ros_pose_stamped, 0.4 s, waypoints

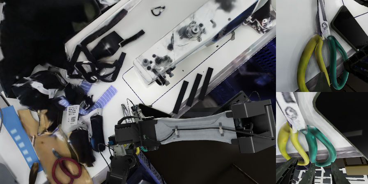R 141 33 40, -20 18 -96, -27 -96 -12, 29. L 145 96 27, 28 -55 -79, -37 -82 44, 0. Camera 236 -8 773, 9 -7 -99, -61 -80 0
right_pose: {position: {x: 0.1414, y: 0.0326, z: 0.0395}, orientation: {x: -0.982, y: 0.130, z: 0.113, w: 0.075}}
right_gripper: {position: 0.0285}
left_pose: {position: {x: 0.1452, y: 0.0963, z: 0.0269}, orientation: {x: 0.934, y: -0.145, z: 0.190, w: 0.264}}
left_gripper: {position: 0.0000}

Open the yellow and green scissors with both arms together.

right_pose: {position: {x: 0.1317, y: 0.0196, z: 0.0174}, orientation: {x: -0.982, y: 0.135, z: 0.126, w: 0.040}}
right_gripper: {position: 0.0280}
left_pose: {position: {x: 0.1383, y: 0.1036, z: 0.0169}, orientation: {x: 0.937, y: -0.150, z: 0.180, w: 0.259}}
